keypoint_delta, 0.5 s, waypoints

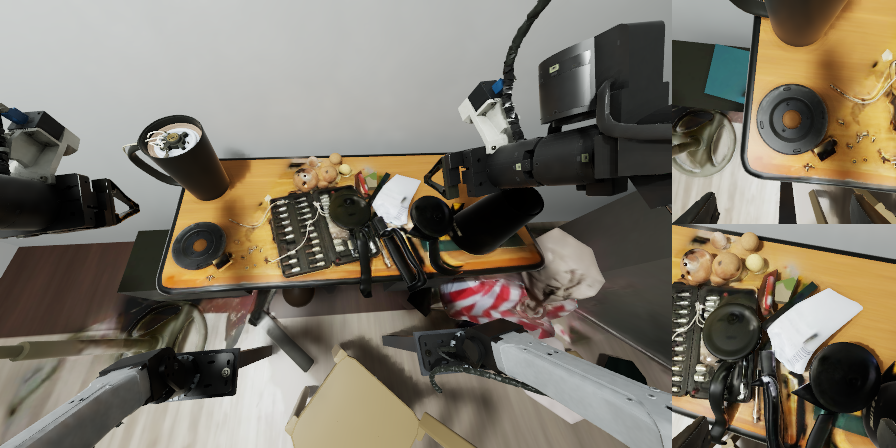R 214 303 249, -24 82 52, 94 7 32, 93. L -343 314 169, -6 91 42, 98 -2 17, 72. Camera 562, 3 90 44, 100 -4 0

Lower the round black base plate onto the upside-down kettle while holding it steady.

R351586523435415494397430560 L517588486460500516482498474
